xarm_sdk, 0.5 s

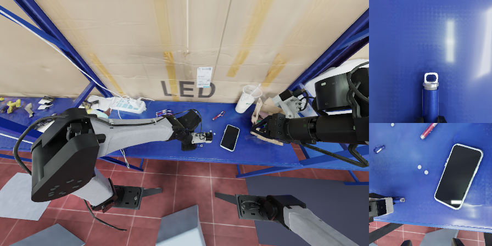R 239 -237 224, 42 32 -85, -3 -93 -37, 34. L 246 -23 17, 2 -41 -91, -100 -6 1, 12. Camera 56 1 550, 52 6 -85, 6 -100 -3
right.set_servo_cartesian([238.8, -237.4, 224.1, -156.8, -22.2, -11.4])
right.set_gripper_position(315)
left.set_servo_cartesian([246.1, -22.9, 16.6, 179.4, -23.9, -86.2])
left.set_gripper_position(110)

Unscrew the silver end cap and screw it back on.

right.set_servo_cartesian([227.8, -73.4, 169.6, -122.0, -10.0, -31.0])
right.set_gripper_position(312)
left.set_servo_cartesian([261.3, 14.8, 90.1, 180.8, -35.4, -104.8])
left.set_gripper_position(0)
